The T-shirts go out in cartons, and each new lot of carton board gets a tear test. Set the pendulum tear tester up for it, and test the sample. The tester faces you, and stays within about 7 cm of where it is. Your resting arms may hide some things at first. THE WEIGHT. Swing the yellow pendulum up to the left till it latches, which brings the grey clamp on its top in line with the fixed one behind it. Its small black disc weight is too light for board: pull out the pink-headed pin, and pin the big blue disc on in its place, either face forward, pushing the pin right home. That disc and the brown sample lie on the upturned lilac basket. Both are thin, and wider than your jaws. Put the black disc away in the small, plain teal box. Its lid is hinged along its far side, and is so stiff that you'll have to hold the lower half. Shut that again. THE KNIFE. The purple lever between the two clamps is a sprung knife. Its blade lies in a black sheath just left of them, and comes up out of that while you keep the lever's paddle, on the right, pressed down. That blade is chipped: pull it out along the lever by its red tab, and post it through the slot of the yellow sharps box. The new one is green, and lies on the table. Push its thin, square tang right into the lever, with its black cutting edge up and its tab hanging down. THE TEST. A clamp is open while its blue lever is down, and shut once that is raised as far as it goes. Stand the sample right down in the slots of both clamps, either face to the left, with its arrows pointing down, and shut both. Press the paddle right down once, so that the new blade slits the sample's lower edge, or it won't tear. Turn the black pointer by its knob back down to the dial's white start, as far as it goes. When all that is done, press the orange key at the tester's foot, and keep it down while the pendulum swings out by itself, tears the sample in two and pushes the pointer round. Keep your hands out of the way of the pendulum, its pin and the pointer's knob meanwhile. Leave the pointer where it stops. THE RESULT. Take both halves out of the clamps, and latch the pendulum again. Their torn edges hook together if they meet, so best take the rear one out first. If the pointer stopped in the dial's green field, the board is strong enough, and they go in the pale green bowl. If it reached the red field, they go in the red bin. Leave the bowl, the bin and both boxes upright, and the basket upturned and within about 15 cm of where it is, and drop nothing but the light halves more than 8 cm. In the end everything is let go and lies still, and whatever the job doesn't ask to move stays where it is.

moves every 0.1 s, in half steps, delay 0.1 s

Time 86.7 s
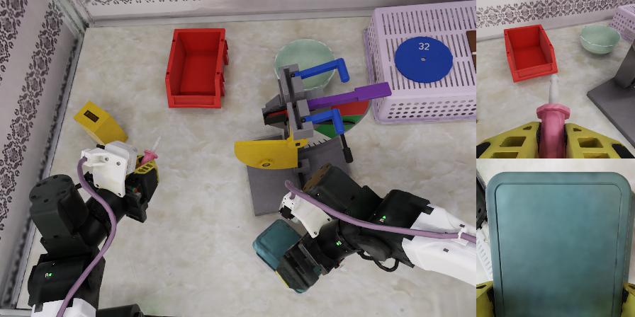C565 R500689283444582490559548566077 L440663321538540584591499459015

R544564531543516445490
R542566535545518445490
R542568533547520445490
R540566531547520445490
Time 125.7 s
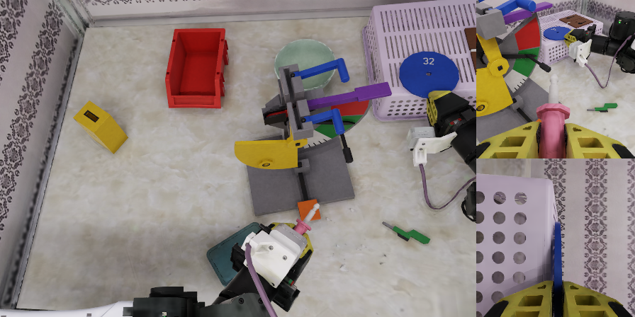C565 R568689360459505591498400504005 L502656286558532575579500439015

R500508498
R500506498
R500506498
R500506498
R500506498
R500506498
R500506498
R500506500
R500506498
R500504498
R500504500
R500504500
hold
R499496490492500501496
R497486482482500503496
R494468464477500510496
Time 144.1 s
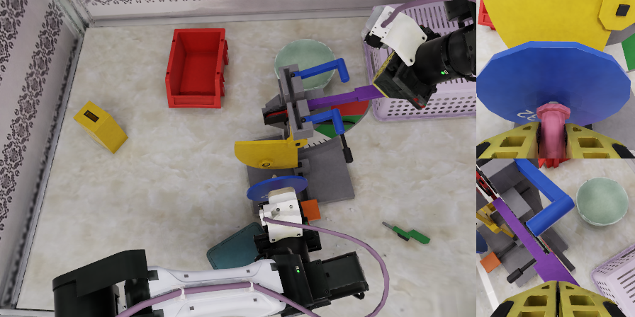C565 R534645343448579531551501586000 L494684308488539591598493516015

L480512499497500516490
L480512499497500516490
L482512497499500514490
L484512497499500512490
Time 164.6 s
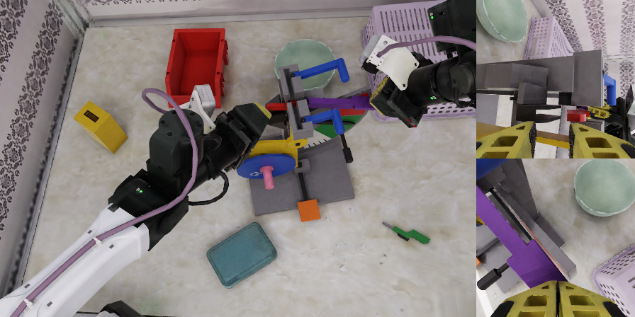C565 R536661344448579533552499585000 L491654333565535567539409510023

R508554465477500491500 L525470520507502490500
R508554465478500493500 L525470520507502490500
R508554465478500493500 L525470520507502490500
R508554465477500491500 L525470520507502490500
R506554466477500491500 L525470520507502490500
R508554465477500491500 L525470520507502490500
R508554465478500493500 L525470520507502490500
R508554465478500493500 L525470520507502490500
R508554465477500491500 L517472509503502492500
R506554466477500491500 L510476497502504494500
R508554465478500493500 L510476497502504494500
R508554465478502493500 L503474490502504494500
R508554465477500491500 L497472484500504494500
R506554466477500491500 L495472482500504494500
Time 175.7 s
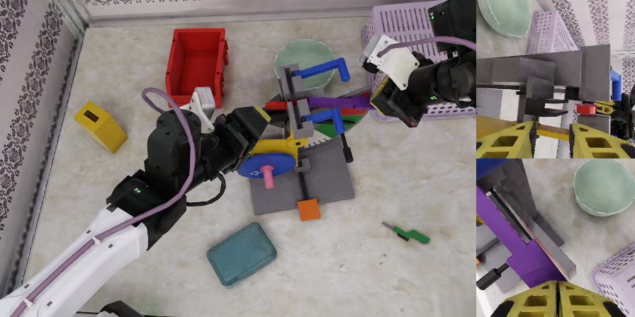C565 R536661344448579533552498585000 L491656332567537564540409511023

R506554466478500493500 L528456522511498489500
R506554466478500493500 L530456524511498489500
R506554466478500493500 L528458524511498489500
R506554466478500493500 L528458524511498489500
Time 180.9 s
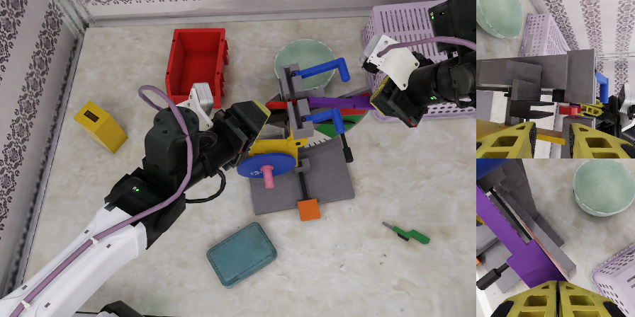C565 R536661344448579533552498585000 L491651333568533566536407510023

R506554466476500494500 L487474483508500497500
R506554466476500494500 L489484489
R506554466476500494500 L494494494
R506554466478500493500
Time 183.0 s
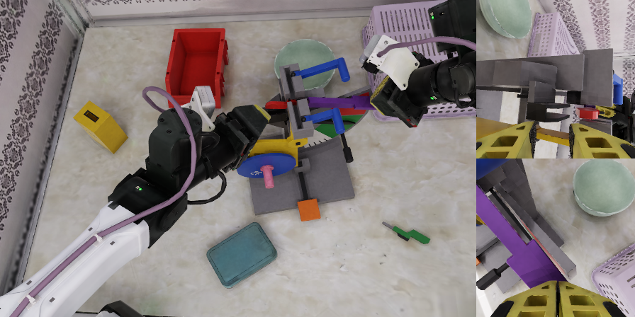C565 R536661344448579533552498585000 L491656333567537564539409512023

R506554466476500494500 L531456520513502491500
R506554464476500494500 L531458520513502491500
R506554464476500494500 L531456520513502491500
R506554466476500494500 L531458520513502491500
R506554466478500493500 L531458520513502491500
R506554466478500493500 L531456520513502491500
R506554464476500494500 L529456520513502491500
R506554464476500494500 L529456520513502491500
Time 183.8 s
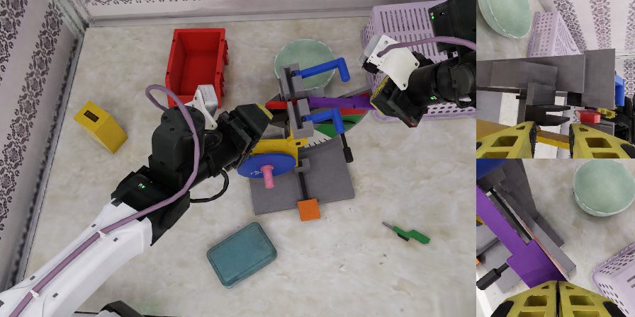C565 R536661344448579533552498585000 L492656334567537564540409512023

R506554466476500494500 L531458520513502491500
R506554466476500494500 L531458520513502491500
R506554466476500494500 L523460509512504493500
R506554464478500493500 L516462497510506493500
R506554464478500493500 L516464497508506493500
R506554464476500494500 L507460491508504495500
R506554466476500494500 L501458486508504495500
R506554464476500494500 L499458482508504495500
R506554464476500494500 L493450482512502493500
R506554464476500494500 L487450483511502491500
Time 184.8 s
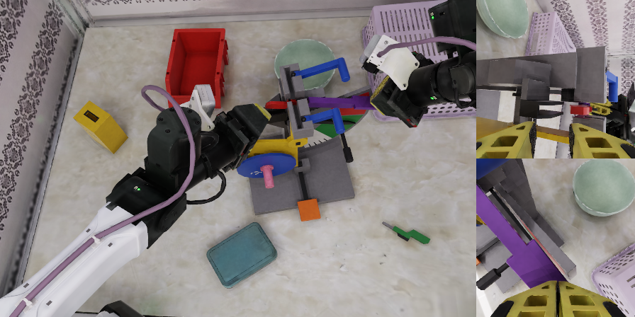C565 R536661344448579534552498585000 L491653332567535565539408509023

R506554464476500494500 L491462485508502493500
R506554464476500494500 L495478488504502496500
R506554464476500494500 L501494492
R506554464476500494500 L504498494
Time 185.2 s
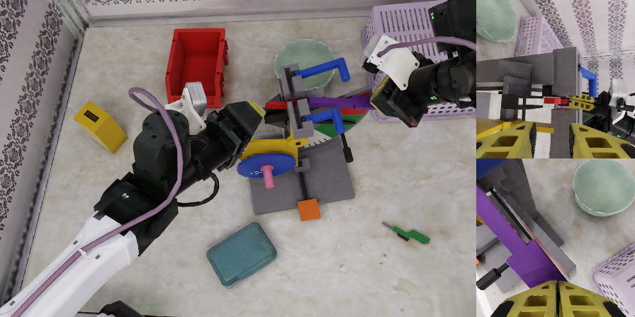C565 R536661344448579534552498585000 L489648331568531566537407506023

R506554466476500494500 L504496494
R506554464476500494500 L504496494
R506554464476500494500 L504496496
R506554464476500494500 L504494496
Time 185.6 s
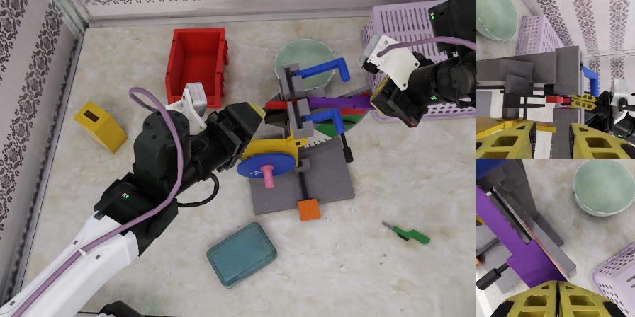C565 R536661344448579534552498585000 L489648331568532566537407507023

R506554466476500494500 L502494496
R506554466476500494500 L502494498502500498477
R506554464476500494500 L502496498502500498477
R506554464476500494500 L502498500500500498493
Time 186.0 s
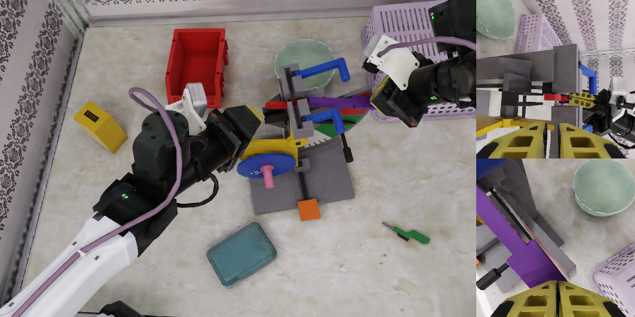C565 R536661344448579534552498585000 L490648331569531566536407506004

R506554464476500494500
R506554464476500494500
R506554464476500494500
R506554464476500494500
R506554464476500494500
R506554464476500494500
R506554466476500494500
R506554464476500494500
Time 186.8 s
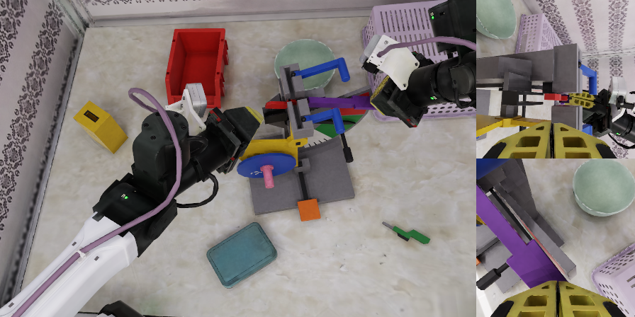C565 R536661344448579534552498585000 L490648330569531566536407506000

R506554464476500494500
R506554466476500494500
R506554464476500494500
R506554464476500494500 L506496502502504498514
R506554464476500494500 L510494501502508496508
R506554464476500494500 L510496503502508496510
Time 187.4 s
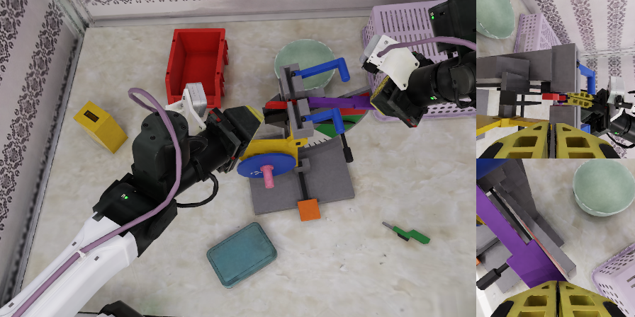C565 R536661344448579534552498585000 L490647330570530565535407506006

R506554464476500494500 L510500507500506496500
R506554466476500494500 L507506512498504496514
R506554464476500494500 L505508514498504498511
R506554464476500494500 L503506516498502498505
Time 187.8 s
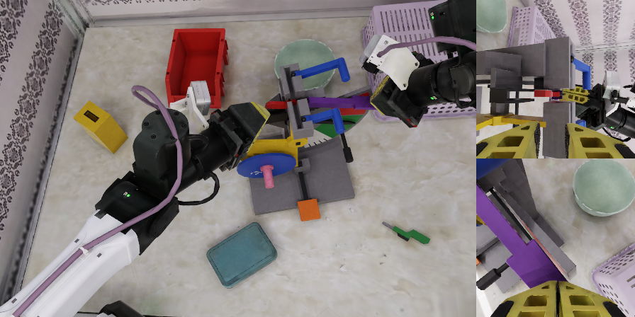C565 R536661344448579534552498585000 L492647330573528563533406504020

R506554466476500494500 L503506518
R506554464476500494500 L503504520500498500500
R506554464476500494500 L501502522502494500500
R506554464476500494500 L505502520500496502500
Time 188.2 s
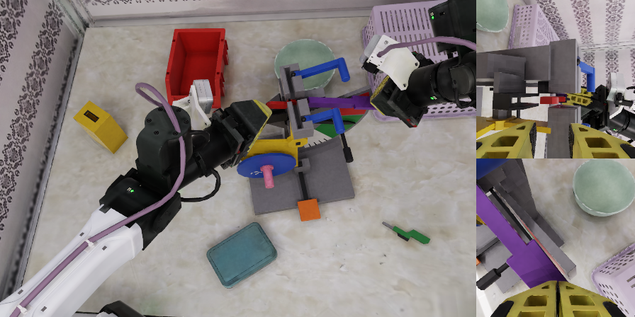C565 R536661344448579534552498585000 L492649332573529562533406505023

R506554464476500494500 L507504518
R506554466476500494500 L505504516
R506554464476500494500 L503496516
R506554464476500494500 L501492514
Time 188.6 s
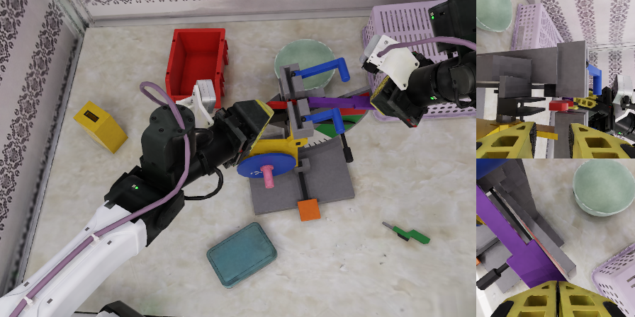C565 R536661344448579534552498585000 L493651333573530561534406506023

R506554464476500494500 L499492514
R506554464476500494500 L499492514
R506554464476500494500 L499492514
R506554464476500494500 L501492512
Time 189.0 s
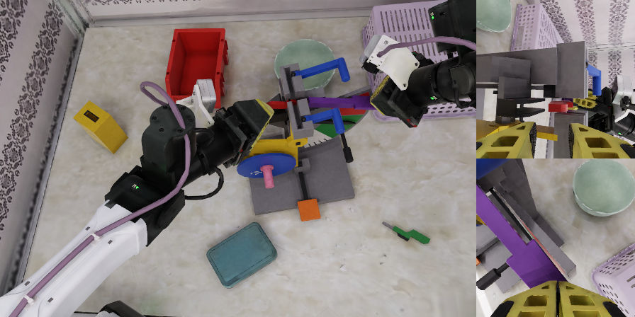C565 R536661344448579534552498585000 L493651333573530561534406506023

R506554466476500494500 L501488510
R506554464476500494500 L498486506
R506554464476500494500 L498492504
R506554464476500494500 L498498502
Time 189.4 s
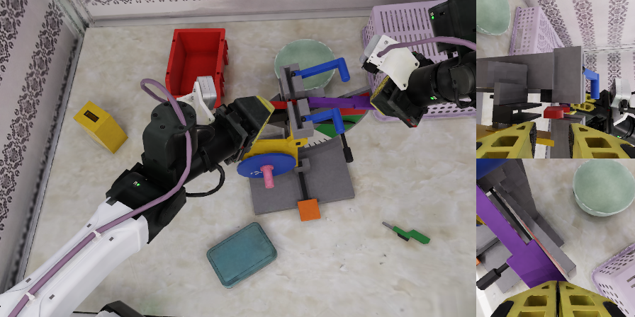C565 R536661344448579534552498585000 L493650334572530562534406506023

R506554464476500494500
R506554464476500494500
R506554464476500494500
R506554464476500494500 L502498504
R506554466476500494500 L505496508
R506554464476500494500 L507496510
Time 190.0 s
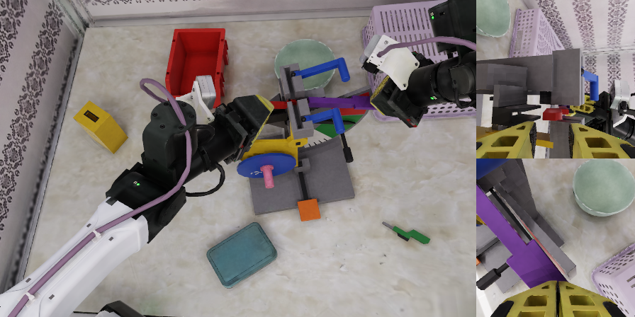C565 R536661344448579534552498585000 L493650335572530563534406506023

R506554464476500494500 L509500509
R506554466476500494500 L509504507
R506554464476500494500 L509504507500498500500
R506554464476500494500 L510506505
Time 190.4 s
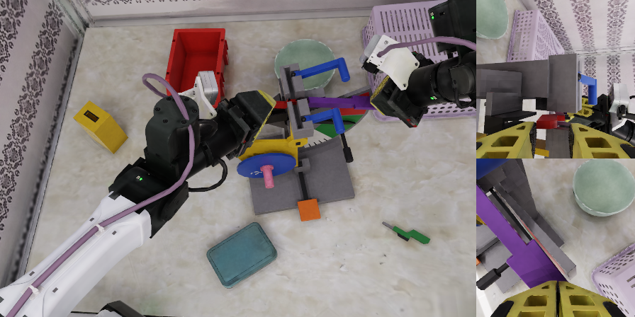C565 R536661344448579534552498585000 L494649336572530563534406506023

R506554466476500494500 L512506503498502500500
R506554464476500494500 L512504499
R506554464476500494500 L510502497
R506554464476500494500 L508502495
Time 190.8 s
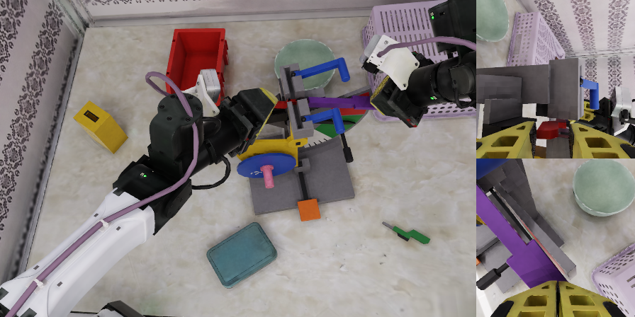C565 R536661344448579534552498585000 L495650337571530564534406506023

R506554464476500494500 L508504493
R506552468478500493500 L506506494
R506552468478500493500 L506506494
R506552468478500493500 L506506496
R506552468478500493500 L504506496
R506552468478500493500 L502504498
R506550468478500493500
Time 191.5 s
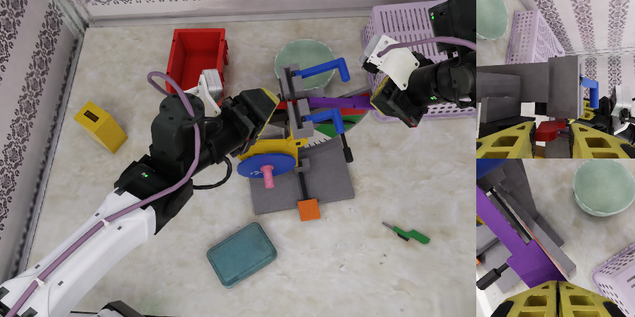C565 R536661344448579534552498585000 L495650337571530563534406506023

R506552468478500493500
R506552468478500493500 L500502498500500500477
R506552468478500493500 L500502498500500500477
R506552468478500493500 L500502498500500500487
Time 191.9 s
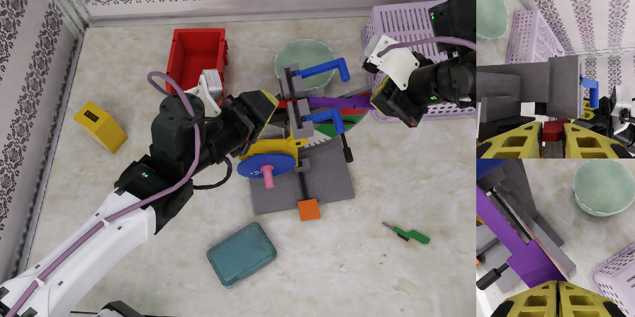C565 R536661344448579534552498585000 L495650337571530563534406506013

R506552468478500493500 L500502498500500502488
R506552468478500493500 L500502498500500500488
R506550468478500493500
R506550468478500493500
R506552468478500493500
R506552468478500493500
R506552468478500493500
R506550468478500493500
R506552468478500493500
R506552468478500493500
R506552468478500493500 L496504494498502502490
R506552468478500493500 L489506491496504502490
R506552468478500493500 L483504489496504502490
R506550468478500493500 L479502487496506502490
R506552468478500493500 L475500486498506502490
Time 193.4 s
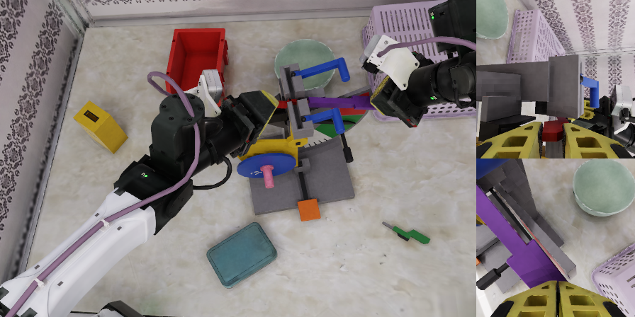C565 R536661344448579534552498585000 L495650337571530563534406507013

R506552468478500493500 L473500486498506502490
R506552468478500493500 L473500486498506504490
R506550468478500493500 L473502486498506504490
R504552468478500493500 L467502482496508504490
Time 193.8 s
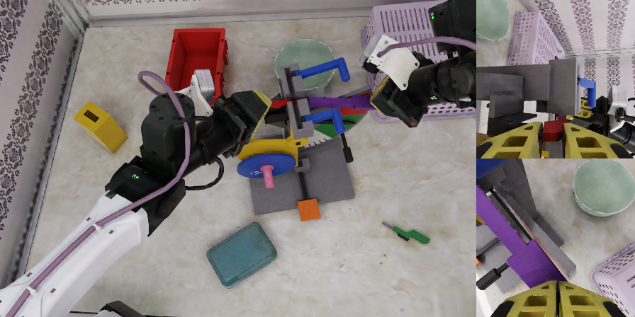C565 R536661344448579534552498585000 L492649336571530563533406507013

R506552468478500493500 L460502477496512504490
R506550468478500493500 L467506478496510504490
R506550468478500493500 L459496489498504504490
R506552468478500493500 L450486499502498502490
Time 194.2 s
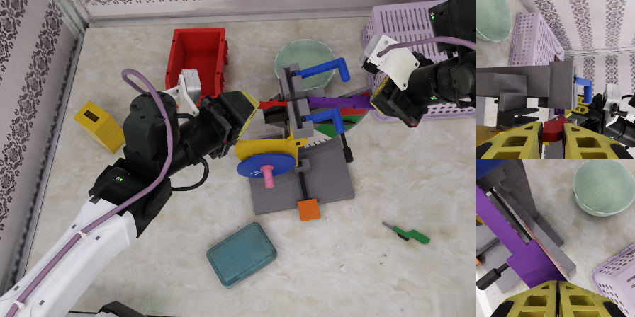C565 R536661344448579534552498585000 L488647335573530562533406507013

R506550468478500493500 L456488501
R506552468478500493500 L470488498
R506552468478500493500 L488496493
R506550468478500493500 L491502493
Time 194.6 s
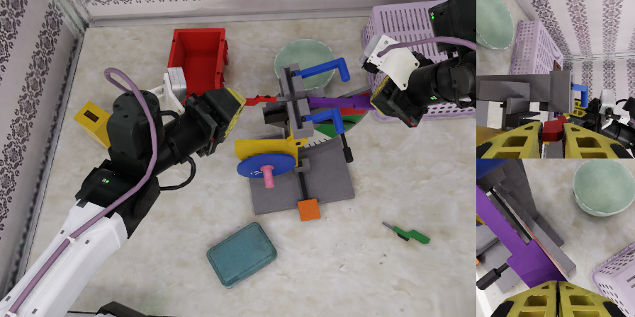C565 R536661344448579534552498585000 L483645336571529564533406507013

R506550468478500493500 L490500495
R506552468478500493500 L490500495
R506552468478500493500 L492500497
R506550468478500493500 L496500496
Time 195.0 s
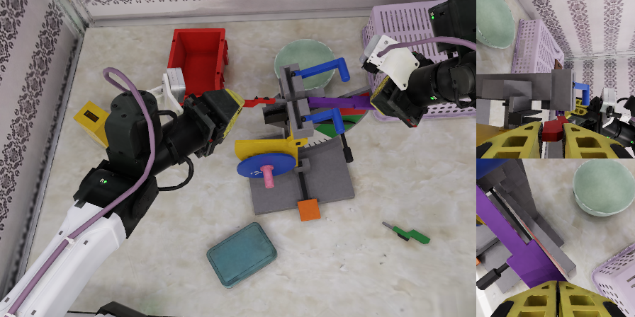C565 R536661344448579534552498585000 L482645335572530563534406506013

R506552468478500493500
R506552468478500493500
R506552468478500493500
R506550468478500493500
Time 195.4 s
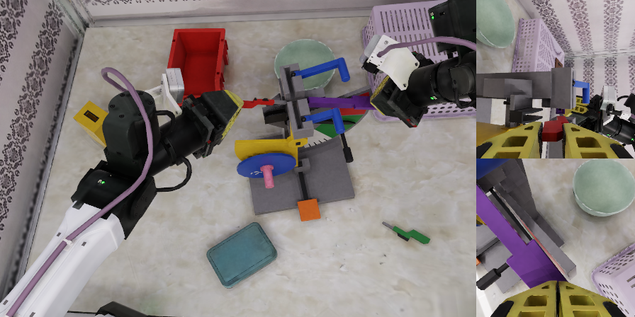C565 R536661344448579534552498585000 L482645335572530563534406506013

R506550468478500493500
R506530462476500494500 L477504479494512502490
R505510454474500494500 L455506459488524507490
R505486458476500496500 L433508462497530518490
R502462468482500497500 L432508468508536528490
R499466482488500499500 L461500479511532521490
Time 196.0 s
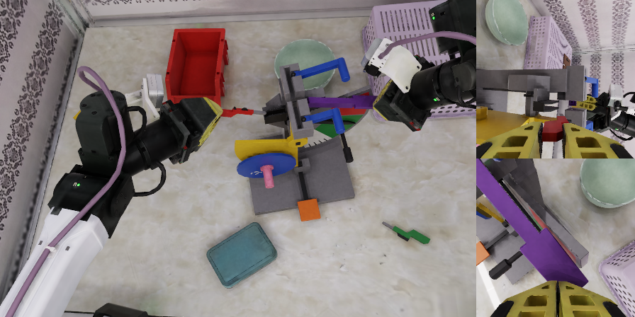C565 R537660341450582529552503585000 L472647333573535558539408507013

R497460490494500500500 L461502487514530523490
R497458492496500502500 L452510495512530527490
R496460496 L452510501510524525490
R502470506510510501514 L445514510510522529490
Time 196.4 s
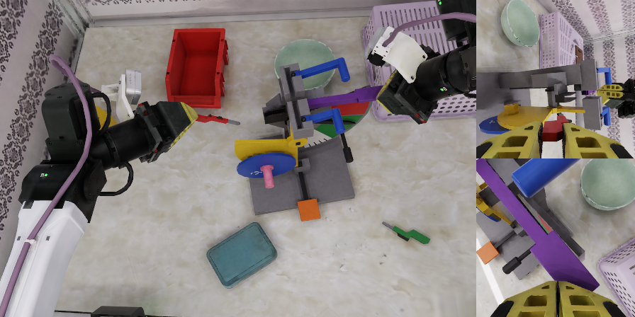C565 R537653341450582528552503585000 L462647332574541554551414496013

R509484513520520501508 L444518508508522532490
R511490513520520501505 L454516509506518526490
R518496493524526500509 L453518511504516530490
R522504474524530498512 L456520509504516532490
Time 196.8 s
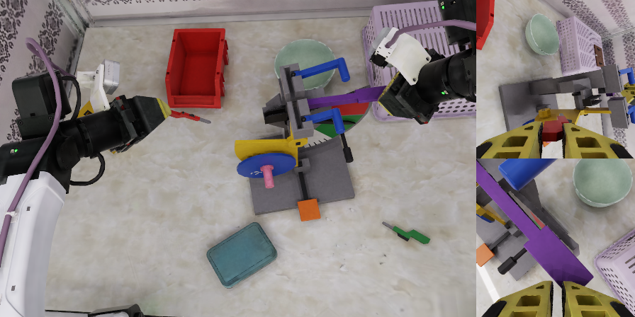C565 R538655341452581533558500582009 L451648335570549552563423487013

R522512469520530499507 L457516515504514530490
R520512469516522497512 L457522515502512530490
R516514471512514495512 L459524513500512532490
R517526457503510492506 L457524517502512532490
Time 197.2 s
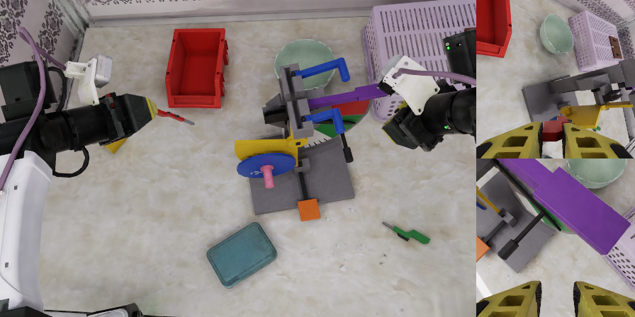C565 R542661332459582540566496575026 L445649337566556550572434479013

R512516465504506494500 L465520512500508526490
R514522465503504492500 L467522512500508526490
R515530461501502488500 L465520514500510528490
R519544451497500484500 L459520521500510530490
